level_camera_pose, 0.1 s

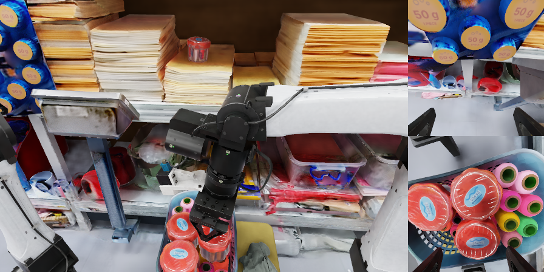R 7 393 316, -18 98 3, 28 3 96, 77. L -556 265 550, 8 56 83, 100 -6 -6, 95. Camera 305, -1 53 85, 100 2 0
R502598329482598503528503596077 L361566388508556583600494494095

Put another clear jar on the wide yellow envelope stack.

R502599330482598505530500596077
